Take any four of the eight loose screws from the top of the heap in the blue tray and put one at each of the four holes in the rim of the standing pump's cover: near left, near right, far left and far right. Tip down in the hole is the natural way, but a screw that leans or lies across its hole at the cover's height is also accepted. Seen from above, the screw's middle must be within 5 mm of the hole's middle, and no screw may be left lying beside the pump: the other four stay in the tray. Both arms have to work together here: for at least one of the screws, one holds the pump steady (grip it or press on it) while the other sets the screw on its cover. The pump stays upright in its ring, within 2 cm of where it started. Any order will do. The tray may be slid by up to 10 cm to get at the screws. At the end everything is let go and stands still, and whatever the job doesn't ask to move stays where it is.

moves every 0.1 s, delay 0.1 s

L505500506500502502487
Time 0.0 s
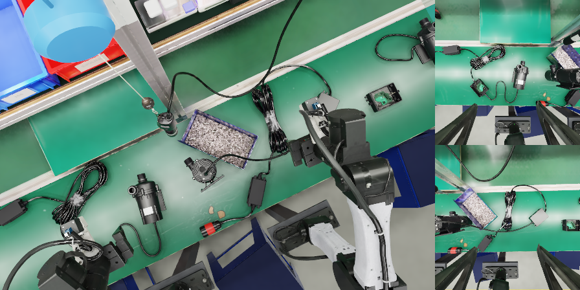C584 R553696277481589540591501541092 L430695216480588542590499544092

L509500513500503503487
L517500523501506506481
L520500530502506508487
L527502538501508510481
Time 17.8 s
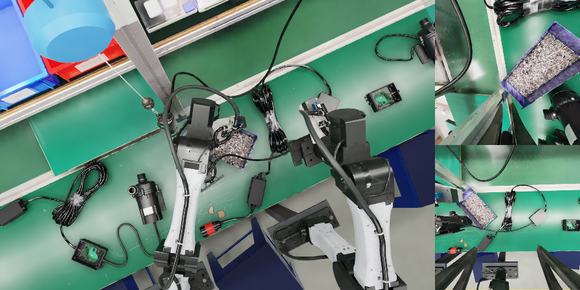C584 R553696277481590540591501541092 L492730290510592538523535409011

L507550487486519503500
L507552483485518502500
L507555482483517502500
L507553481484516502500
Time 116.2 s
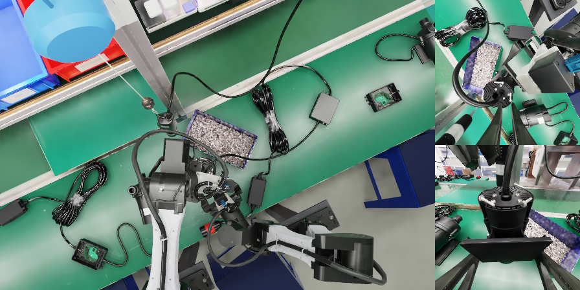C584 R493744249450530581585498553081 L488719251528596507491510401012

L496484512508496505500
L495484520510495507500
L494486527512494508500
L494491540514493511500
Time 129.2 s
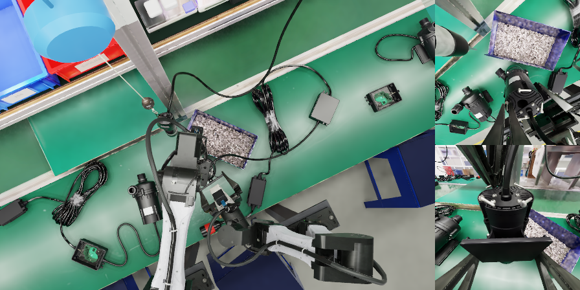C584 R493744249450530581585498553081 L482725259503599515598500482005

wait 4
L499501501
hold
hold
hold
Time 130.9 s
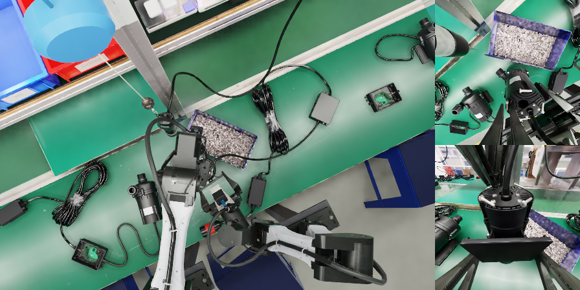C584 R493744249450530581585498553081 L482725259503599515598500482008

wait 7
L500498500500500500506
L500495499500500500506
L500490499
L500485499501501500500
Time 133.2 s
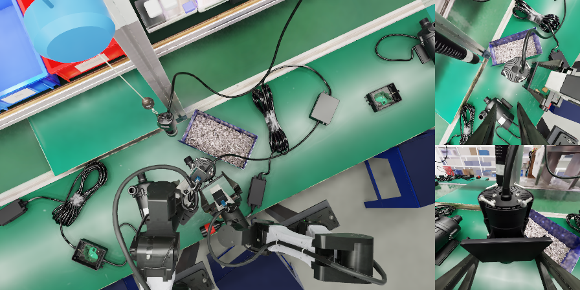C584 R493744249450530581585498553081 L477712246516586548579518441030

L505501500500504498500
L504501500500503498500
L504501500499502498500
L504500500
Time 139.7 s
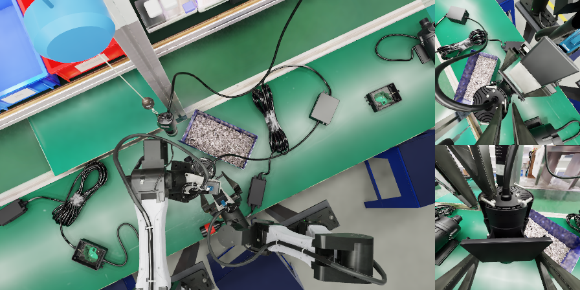C584 R493744249450530581585498553081 L488725249554584501489509401012

hold
hold
hold
hold
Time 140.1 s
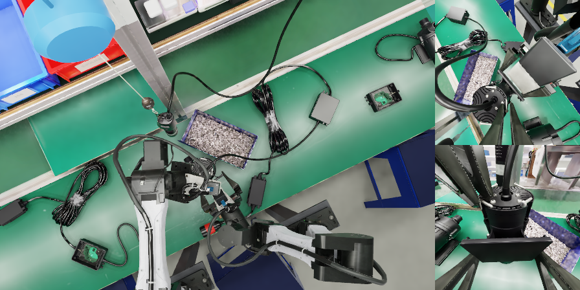C584 R493744249450530581585498553081 L488725249554584501489509401008

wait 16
L500498500
L500496500
L500493500500500500505
L501490500500501500505
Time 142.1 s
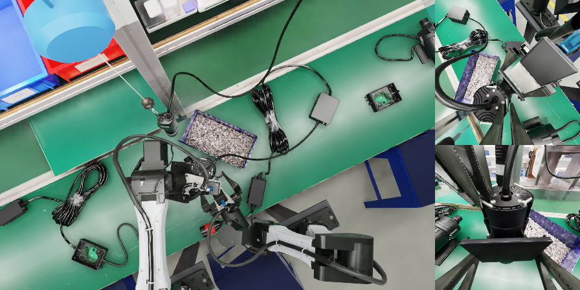C584 R493744249450530581585498553081 L488725249553584502489509401009

L498487504502498502500
L494485509504495504500
L488483514506490506500
L484479518509487508500
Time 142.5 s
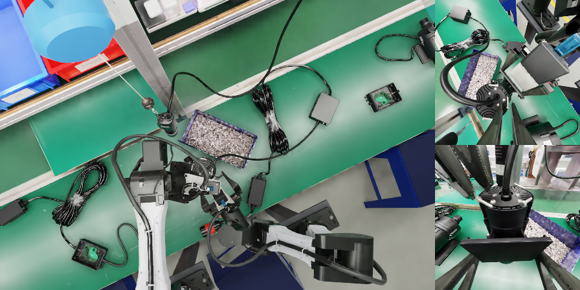C584 R493744249450530581585498553081 L487723249552585504491509401012

L481478520510485509511
L479480518508485509511
L481485515506487507513
L484489514505489506508
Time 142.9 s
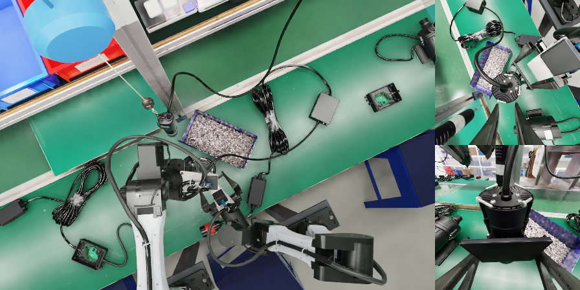C584 R493744249450530581585498553081 L483718254544588518502519402025

L488491510503492504500
L492492506502495503500
L494492505502497502500
L495493505502498502500
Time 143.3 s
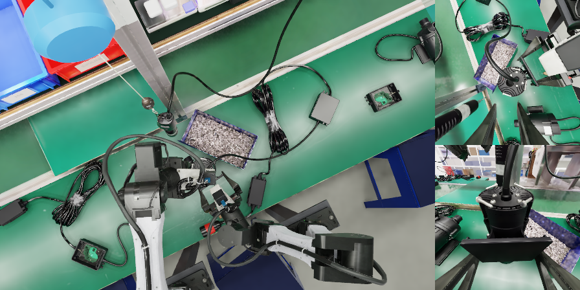C584 R493744249450530581585498553081 L481717256540589522508520402030

L496493505503498501500
L496494504502499501500
L497495503
L498497502
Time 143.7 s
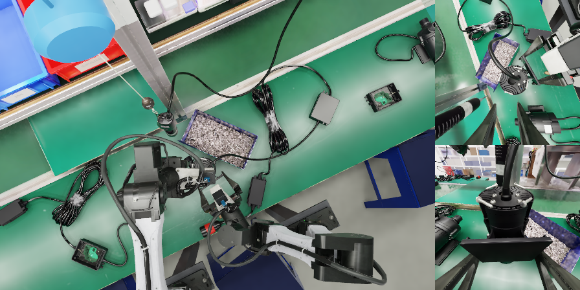C584 R493744249450530581585498553081 L480716257539589524509522403030

hold
L500502499
L500502499
L500502499
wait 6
R500501500500500500507
hold
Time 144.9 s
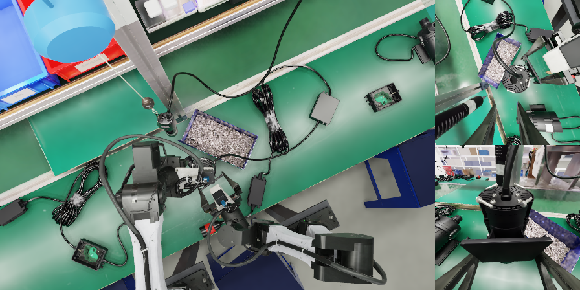C584 R493744249450530581585498553081 L480715258538589525509523403030

hold
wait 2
R500500500500500500509
hold
R500500500500500500514
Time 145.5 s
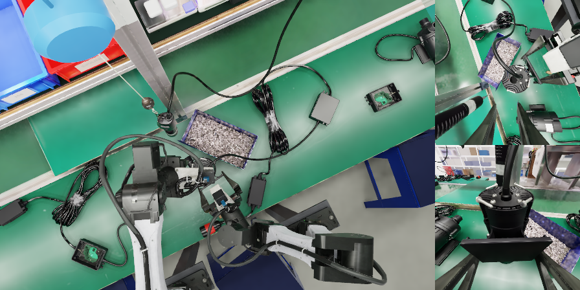C584 R493744249450530581585498553081 L480715258538589525509523403030

hold
R499501499500499500496
R498502498499498500490
R498502498499498499495
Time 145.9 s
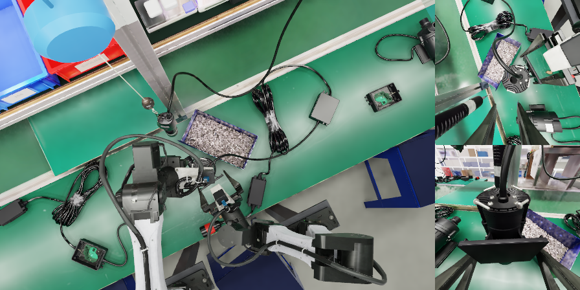C584 R493743249451529582586498551084 L480715258538589525509523403030

R499503499
R499502499
R499502499
R499502498
R499501498
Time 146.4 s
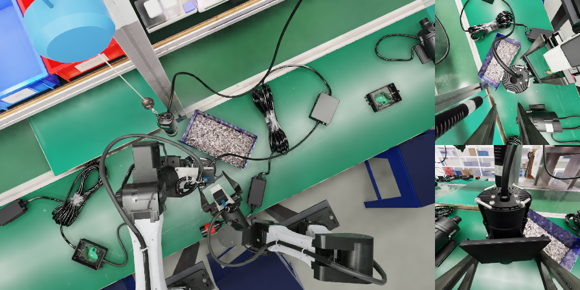C584 R493743249451529582585498552082 L480715258538589525509523403030

hold
hold
hold
R499499500500500500505
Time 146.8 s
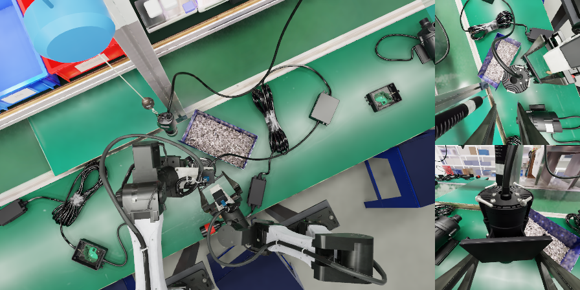C584 R493744249450530582585498553082 L480715258538589525509523403030

R500499500500500501505
R500499500500500501508
R500499500500500501505
hold
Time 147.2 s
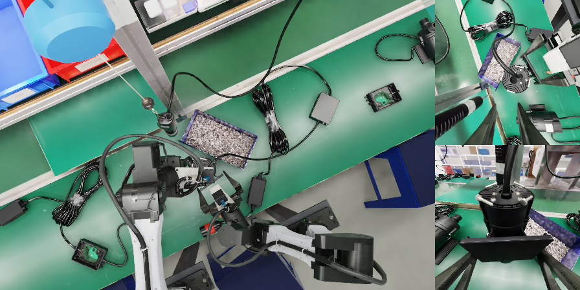C584 R493744249450530581585497553090 L480715258538589525509523403030

hold
hold
hold
hold
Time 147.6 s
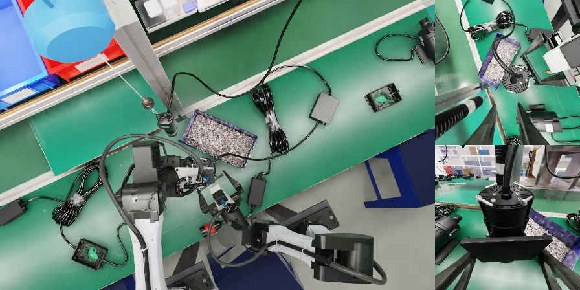C584 R493744249450530581585498553091 L480715258538589525509523403030

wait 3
R501499498
R502498497
R503497495
R504496493
R506496491
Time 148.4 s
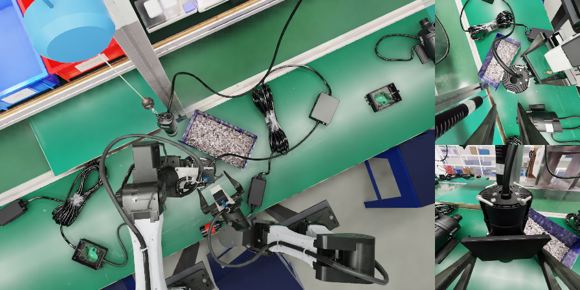C584 R494744248450530581584497553091 L480715258538589525509523403030

R508495491
R509494490501503502500
R510493490501503502500
R512493488501504502500
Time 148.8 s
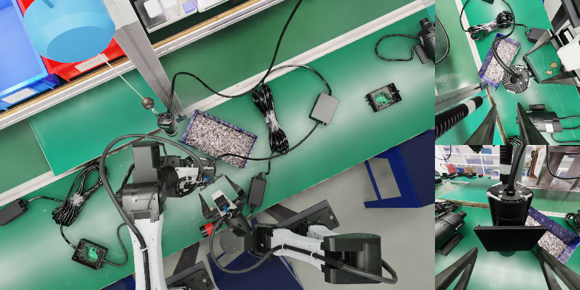C584 R495743244449531580583496555091 L480715258538589525509523403030

R513491487500504502500
R513490487500504503500
R511487488500504506500
R507487490500504507500
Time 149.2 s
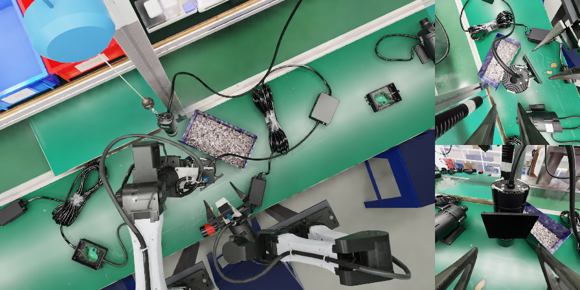C584 R499743239449533580583493555091 L480715258538589525509523403030

R506489492501504506500
R504490496501504505500
R502490499501504505500
R500491501501504504500
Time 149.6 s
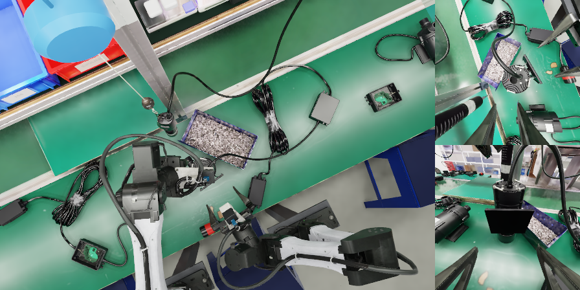C584 R501742237449532580584495555091 L480715258538589525509523403030

R499492501501503504500
R499492500501502503500
R499492500501502503500
R498493500500502503500
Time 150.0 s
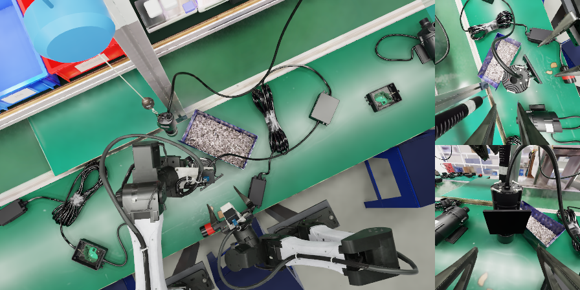C584 R501741237450531581584496553091 L480715258538589525509523403030

R498493500
R497494499
R498496499
R499498500
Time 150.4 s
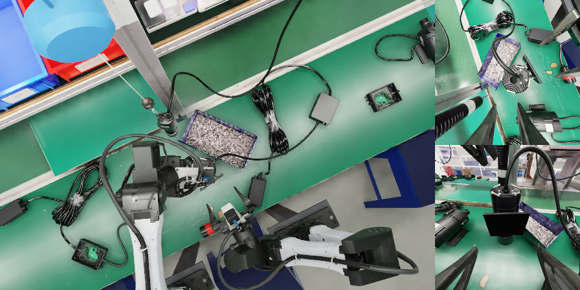C584 R501740237451529582585498552091 L480715258538589525509523403030

hold
hold
hold
hold
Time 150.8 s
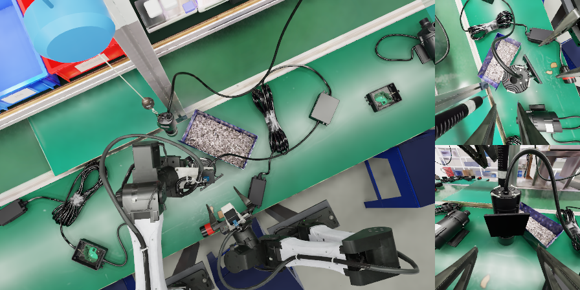C584 R501739237451529582585498552091 L480715258538589525509523403030

hold
hold
hold
hold
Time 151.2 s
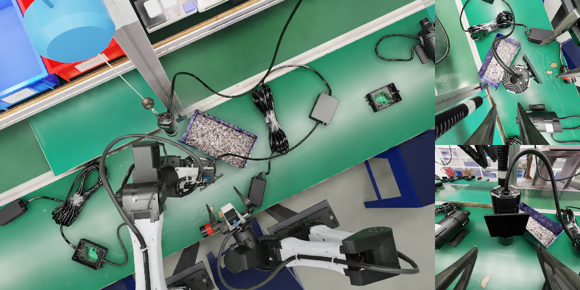C584 R501739237451529582585498552091 L480715258538589525509523403030

hold
hold
hold
hold
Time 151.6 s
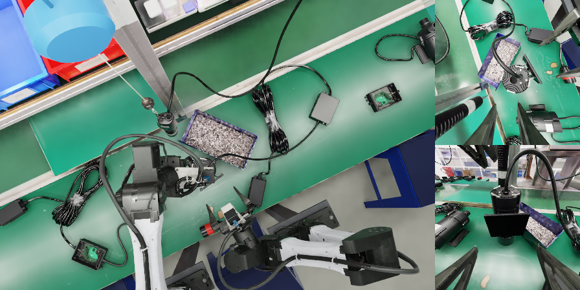C584 R501739237451529582585498552091 L480715258538589525509523403030

done
